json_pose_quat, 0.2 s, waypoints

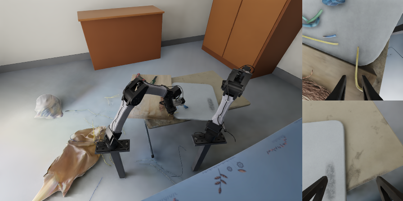R 352 -567 129, 55 -8 -83, -25 -97 -7, 91. L 244 -107 22, 16 -26 -95, -97 -23 -10, 29. Camera -506 117 853, 73 -7 -68, -9 -100 0
{"right": {"position": [0.352, -0.567, 0.129], "rotation": [0.003, 0.949, -0.128, 0.288], "gripper": 0.091}, "left": {"position": [0.244, -0.107, 0.022], "rotation": [0.054, 0.769, -0.619, 0.146], "gripper": 0.029}}

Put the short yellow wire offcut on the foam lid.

{"right": {"position": [0.352, -0.568, 0.129], "rotation": [0.002, 0.949, -0.133, 0.285], "gripper": 0.092}, "left": {"position": [0.242, -0.109, 0.015], "rotation": [0.054, 0.769, -0.617, 0.157]}}
